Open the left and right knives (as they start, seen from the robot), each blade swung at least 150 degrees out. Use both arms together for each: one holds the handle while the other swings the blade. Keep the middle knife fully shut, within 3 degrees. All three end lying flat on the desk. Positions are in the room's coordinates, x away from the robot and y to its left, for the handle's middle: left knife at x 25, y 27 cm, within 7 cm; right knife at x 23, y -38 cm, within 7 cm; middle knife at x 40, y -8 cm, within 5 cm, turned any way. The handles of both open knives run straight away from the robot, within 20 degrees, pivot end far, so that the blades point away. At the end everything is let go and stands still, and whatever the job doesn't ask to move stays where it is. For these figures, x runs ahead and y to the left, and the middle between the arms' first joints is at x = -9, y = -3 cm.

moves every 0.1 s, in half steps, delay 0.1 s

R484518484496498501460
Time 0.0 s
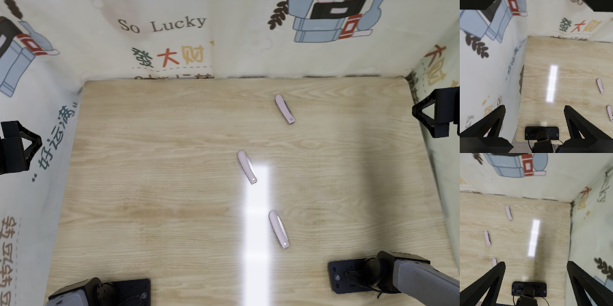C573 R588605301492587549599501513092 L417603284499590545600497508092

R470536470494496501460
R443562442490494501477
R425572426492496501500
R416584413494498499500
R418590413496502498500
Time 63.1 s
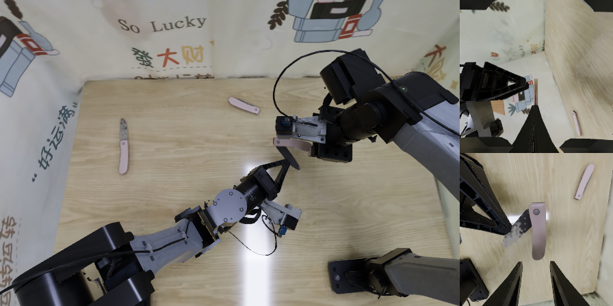C573 R547645297479598508510494599042 L533648289573514567475597507002

R497520506494498497500
R498522502494498497500
R498524502494500497500
R498524502492500497500
R498524500492500497500
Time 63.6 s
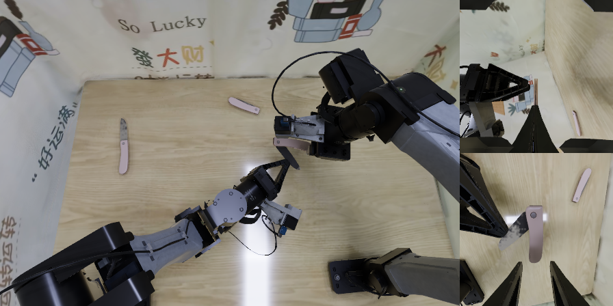C573 R546645298479597510509492599042 L533648289573514567475597507002

R498526502492500497500
R498526502494500497500
R498530502492500497500
R498530500492500497500
R498530500492500497500
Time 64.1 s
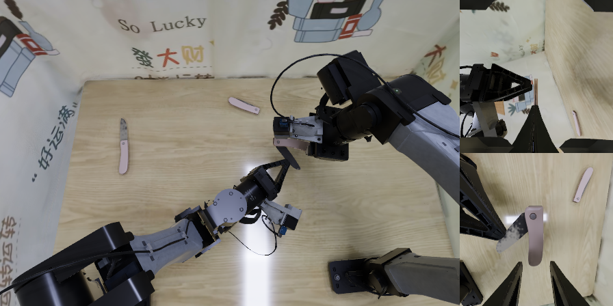C573 R546647299479597509509492599042 L533648289573514567475597507002

R498528500492500497500
R498524500492500497500
R498522500494500497500
R498520500494500497500
R498520500492500497500
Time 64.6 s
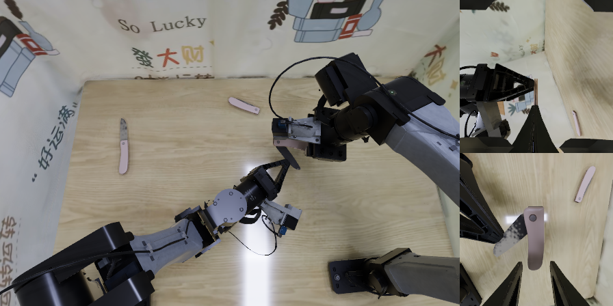C573 R545649299479597509508493599042 L533648289573514567475597507002

R500516500494500497500
R500508500
hold
hold
hold
R500500500500500500466
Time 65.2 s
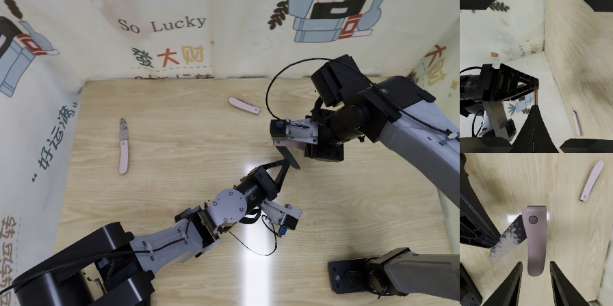C573 R545651298480598507508495600042 L533648289573514567475597507002

R500500500500502500466
R500500500500502500484
R500500500500500500488
R500500500500500500488
R500498500500500500488
R502498498500494498490 L499500490496506498500
R504496497502486496490 L500498482496514498500
R509494493503474492490 L500498470492528497500
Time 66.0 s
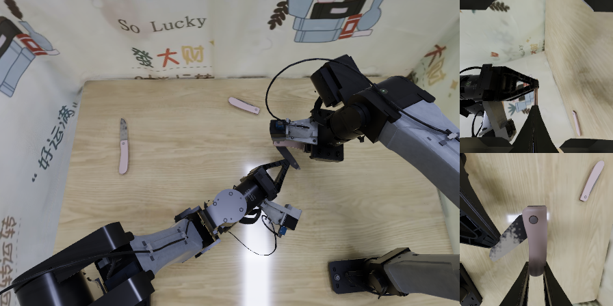C573 R545651298481598506507495600021 L533648289574514566475597507002

R511492489505466491490 L499496460491538495500
R509488489507456491490 L496492449491548495500
R510484487507450489490 L497490443491552493500
R510480485510444487490 L496488439493558493500
R508476483512440487490 L496486437495562493500
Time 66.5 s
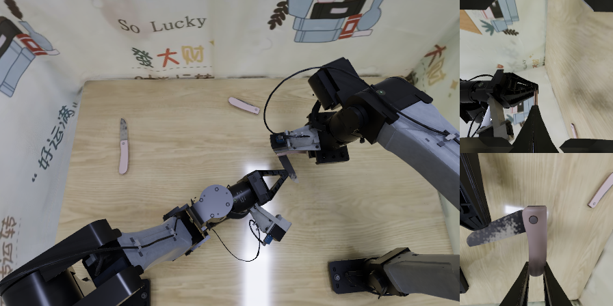C573 R547651297486599505485493599021 L532649282587515547480598506002

R505472480512436485490 L494484435497566492500
R503468478514434486490 L494482433501568492500
R499466476514432486490 L494484435503570490500
R497468475514432486490 L496486439505570491500
R497470475512436485490 L497488445507566493500
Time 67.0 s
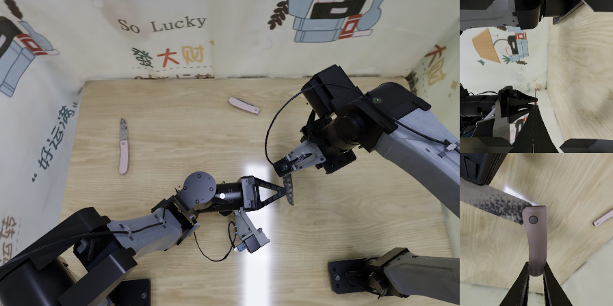C573 R548649293494600505449493586021 L531648271599511510488599507001

R497472475512440487490 L500488452509564493500
R495474475509446489490 L499490458511560493500
R495478475509450489490 L501492462511556495500
R495482477507458493490 L500492466510548497500
R495484477505466495490 L500492472511540495500
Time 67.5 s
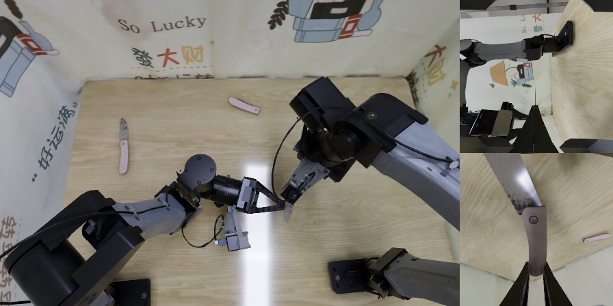C573 R547646290501600510421495562021 L530648264596508475494599511001

R498486484504478497490 L500492482509528495500
R499488490502488500490 L502494488507518495500
R503490494 L503494492506512497500
R503490494 L502494496506510497500
R503490494 L502492496506508497500
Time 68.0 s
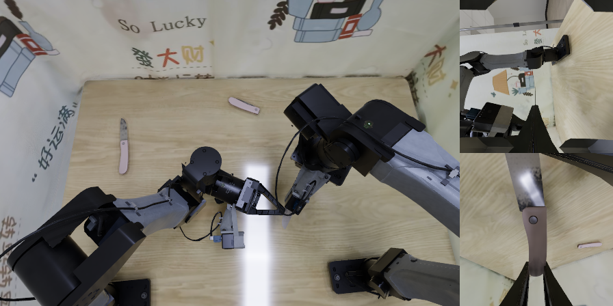C573 R546646288503599511414497552021 L530648261593508465496599513001

R503490494 L502494496506508497500
R503490494 L502494496504506497500
R501492496 L500494498504504497500
R501496496
hold
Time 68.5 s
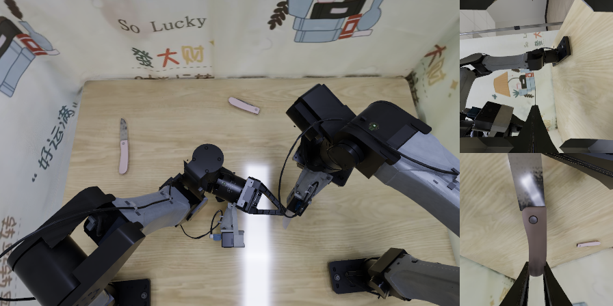C573 R547645288503599512414496551021 L530647261592508462497599514001

hold
hold
hold
hold
L500500500500500500518
L500500500500500500518
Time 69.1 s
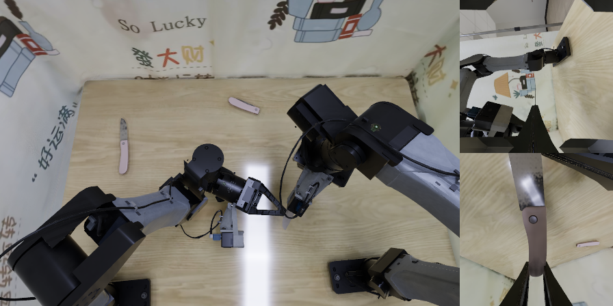C573 R546644287502599512414495551021 L530647261592508461498599515004

L502500502498498500512
L503502506
R503500504 L503504506494496503500
R503500504 L501504506493496505500
R503500504 L501500504494496503500
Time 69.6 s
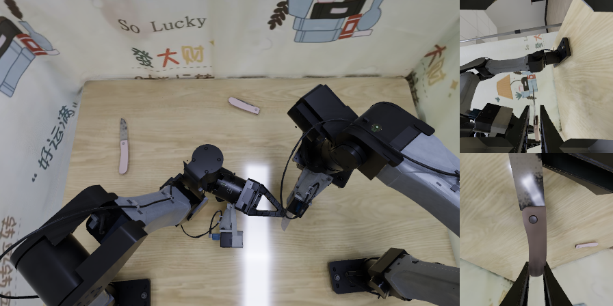C573 R546644287500599511414495551021 L530647260591507460500598518018

R501500504 L503500504496496503500
R501500504 L476496515496494503500
R502500502 L451492524496492503500
R501500504 L416476528476472515500
L391458520459454523500
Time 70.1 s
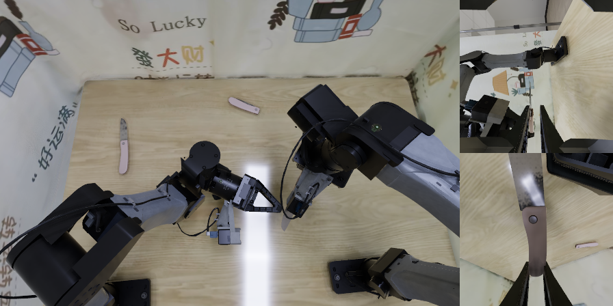C573 R546644287500599511414495551021 L526648263593509464494599510018

R511506505500518500490 L383440515446440525500
R519512508500534502490 L384442524438430526500
R537522513497566506490 L388454528434426526500
R552532517495592507490 L391460530435426522500
R558536520496608512490 L414470525450438516500
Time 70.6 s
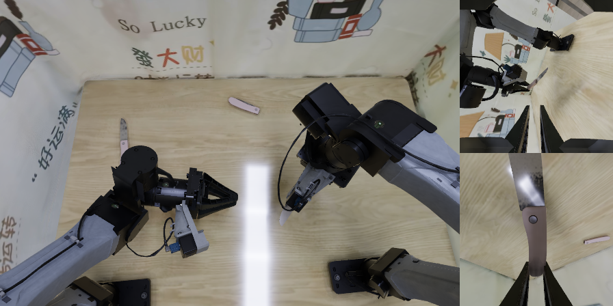C573 R550646288503600509424496565021 L503637265598522498479591465018

R556536521498616512490 L433480522463452509500
R556536519498620512490 L462496513477470505500
R554536519498622514490 L479500509490484503500
R554538519498624514490 L490502503496492501500
R552540517498624514490 L492502501
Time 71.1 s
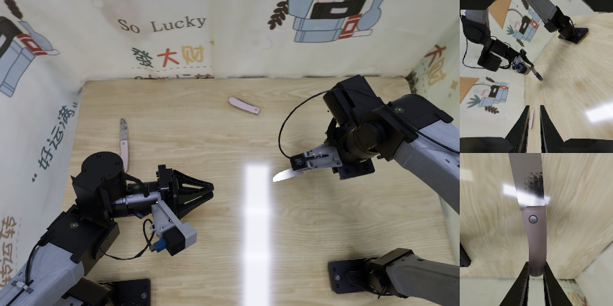C573 R564653291505600507486494599021 L493633268594529516485580442018

R548544516496624514490 L492500499
R548546516494624515490 L492500497
R548548516494624515490 L494500497
R548546516494624513490 L497504496
R546546516494624513490 L497506496
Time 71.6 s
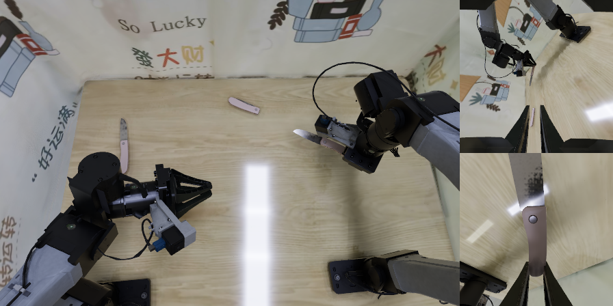C573 R576659295504600504558494581021 L493633269594529518486580442018

R546546516496624512490 L499506496
R541546513496614512490 L498504498
R535546512497602510490
R521558507497576510490
R510568503497552508490
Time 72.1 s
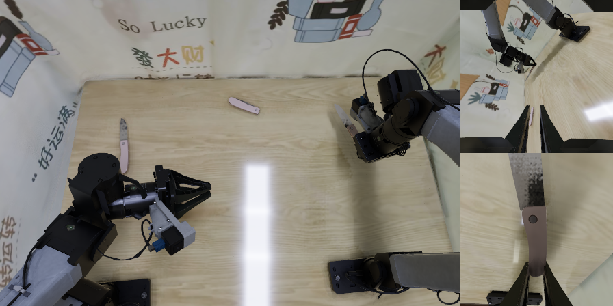C573 R585667299503600502597497526021 L492634268594530518486580441018

R501564494495532507490
R497554494495520507490
R497542496497512506490
R496538498497508506490
R497530496497508506490
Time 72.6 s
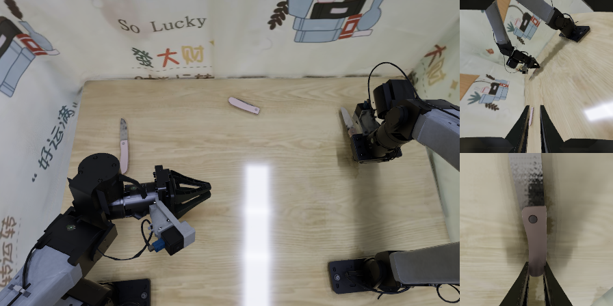C573 R586676299502600501599498511021 L492634268594530518486580441018

R497522496497508506490
R497514496497508506519
R496512498499506506519
R496512498499506504514
R496512498499506504500
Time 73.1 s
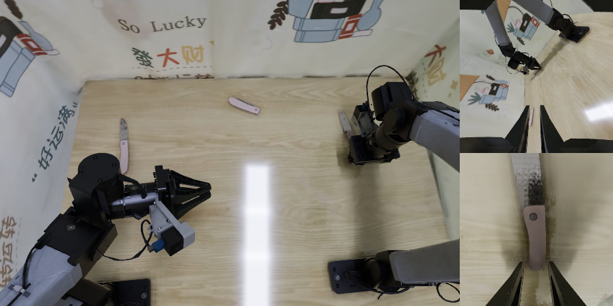C573 R586678299501600500599499510038 L492633268594530518486580442018

R496510498498506504500
R498508498
R498504500
hold
hold
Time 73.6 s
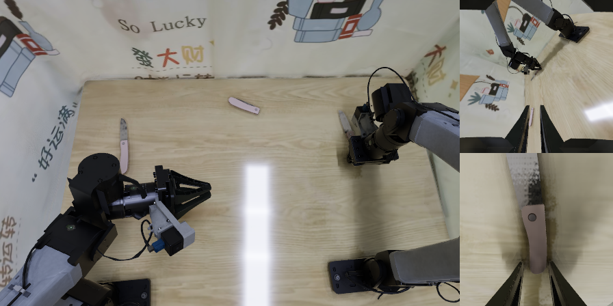C573 R586679298500600500600500507038 L492633268594530518486580442018

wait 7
R500480500
R500458500
R499418504
R500382518508498499500
R500378532518498500500
R500390532522498499500
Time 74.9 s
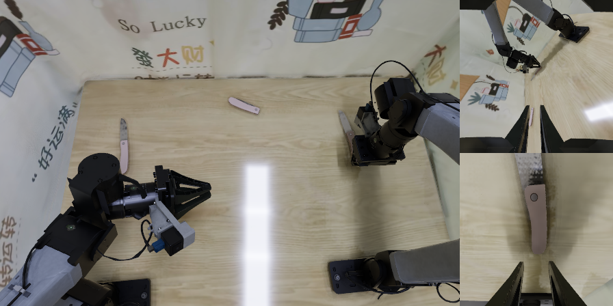C573 R585671295499600492600501507038 L492633268594530518486580442018

R501424522516498500500
R500448516512498500500
R500458514512498500500
R500462514512498500500
R500462514512498500500
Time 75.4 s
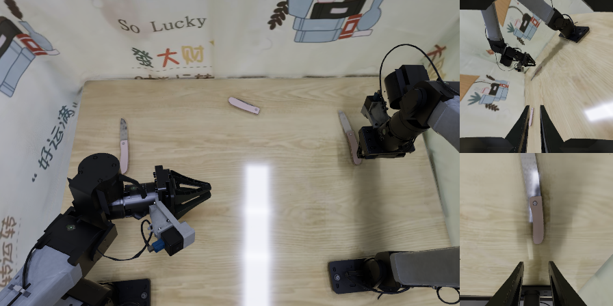C573 R585664297499600495600501507038 L492633268594530518486580442018

R500462514512500500500
R500466512512498500500
R501478508508498499500
R502490502
hold
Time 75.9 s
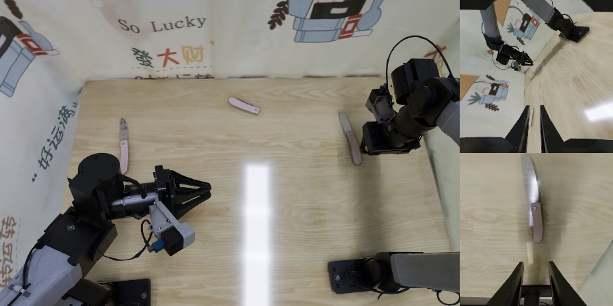C573 R585660299499600500600501507038 L492633268594530518486580442018

hold
hold
hold
hold
hold
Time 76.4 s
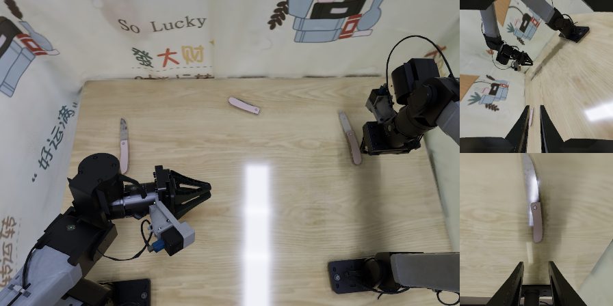C573 R585660299499600500600501507038 L492633268594530518486580442018

hold
hold
hold
hold
hold
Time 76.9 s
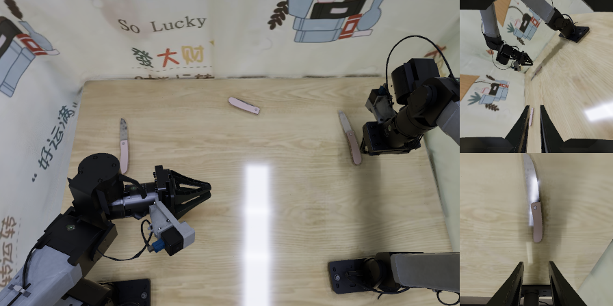C573 R585660299499600500600501508038 L492633268594530518486580442018

hold
hold
hold
hold
hold
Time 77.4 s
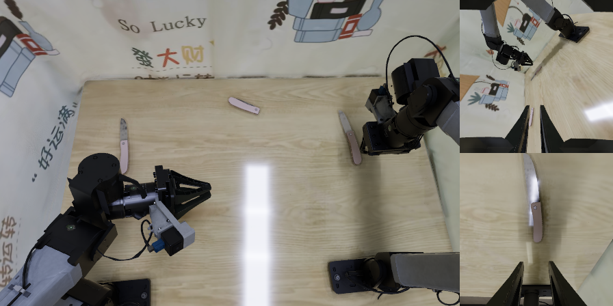C573 R585659299499600500600501508038 L492633268594530518486580442018

done
